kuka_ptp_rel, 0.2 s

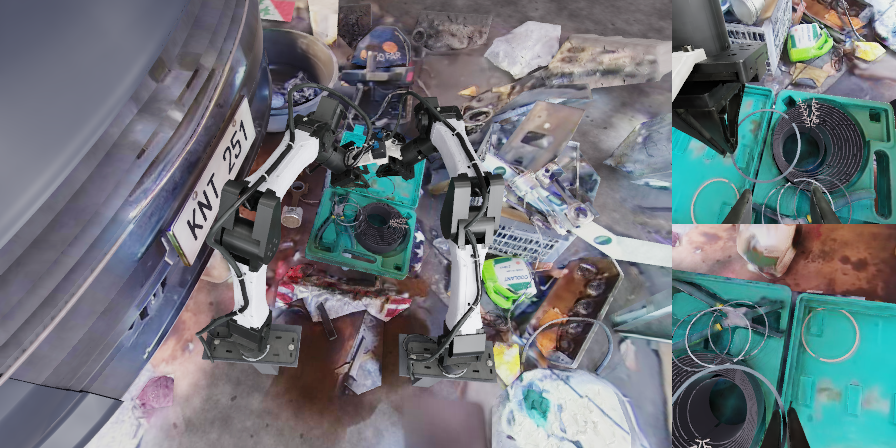R joints 9 133 122 -74 -40 -78, 446 -47 445, -4 65 -76, 100 1 -5, 3. L joints -18 109 96 -56 39 64, 382 -4 503, 8 -68 -73, -100 -4 -8, 34. Camera -186 33 1276, 49 3 -87, 8 -100 1

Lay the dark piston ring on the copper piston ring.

R: PTP_REL {A1 0.00, A2 0.09, A3 0.00, A4 0.00, A5 -0.01, A6 0.00}
R: GRIP(0.0)
L: PTP_REL {A1 0.01, A2 0.23, A3 0.30, A4 -0.22, A5 -0.10, A6 -0.06}
L: GRIP(33.6)
